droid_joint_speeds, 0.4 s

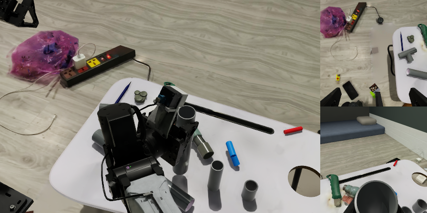R joints 50 50 27 -6 61 26, 264 -146 200, 94 -24 -23, -25 -97 0, 40. L joints 13 76 98 -83 7 11, 276 273 307, 50 -1 -87, 0 -100 2, 95. Camera -207 -337 817, 59 31 -75, 47 -88 0

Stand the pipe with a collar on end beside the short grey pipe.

[0.01, 0.04, -0.13, 0.16, 0.00, 0.01, 1.00, 0.00, 0.00, 0.00, 0.00, 0.00, 0.00, 0.00]
